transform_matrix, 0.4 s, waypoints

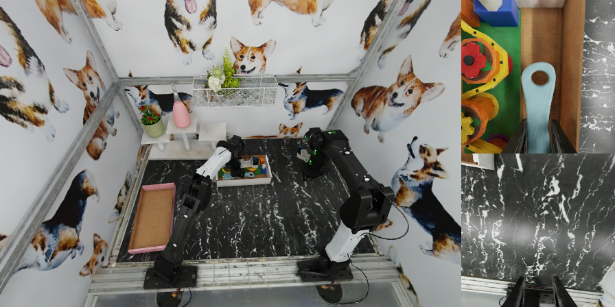R 320 -276 194, -1 1 -100, 19 -98 -1, 28. L 444 -6 60, 2 -40 -92, -100 -4 -1, 24. Camera -121 78 895, 65 -3 -76, -4 -100 0
right matrix: 0.982 0.190 -0.013 0.320 0.191 -0.982 0.006 -0.276 -0.012 -0.009 -1.000 0.194; gripper: 0.028
left matrix: 0.029 -0.999 0.022 0.444 -0.915 -0.036 -0.402 -0.006 0.402 -0.008 -0.916 0.060; gripper: 0.024

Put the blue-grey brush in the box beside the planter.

right gripper: 0.027
left matrix: 0.025 -1.000 -0.011 0.443 -0.915 -0.018 -0.403 -0.010 0.403 0.020 -0.915 0.020; gripper: 0.000
